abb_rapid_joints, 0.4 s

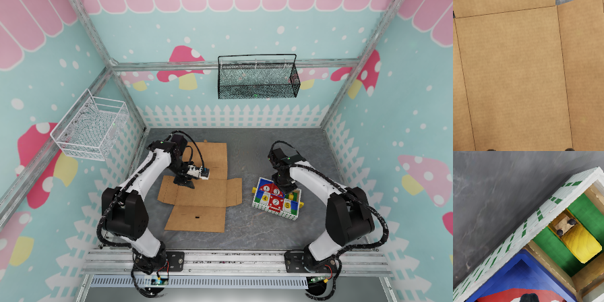R joints 21 95 68 -60 11 83, 292 -229 74, 10 -17 -98, -89 -46 -1, 0. L joints -13 97 82 -73 22 87, 291 178 137, -5 -36 -93, -98 18 -1, 45. Camera -89 23 881, 59 1 -80, 1 -100 -1
T_ROB_R: MoveAbsJ [20.8,95.4,68.0,-60.1,11.4,83.5], vmax, fine, tool0;
T_ROB_R: g_MoveTo 0.0;
T_ROB_L: MoveAbsJ [-12.7,96.7,81.6,-73.0,21.5,87.4], vmax, fine, tool0;
T_ROB_L: g_MoveTo 44.8;

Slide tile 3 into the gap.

T_ROB_R: MoveAbsJ [20.2,96.4,64.5,-57.9,9.0,82.9], vmax, fine, tool0;
T_ROB_R: g_MoveTo 0.4;
T_ROB_L: g_MoveTo 44.1;
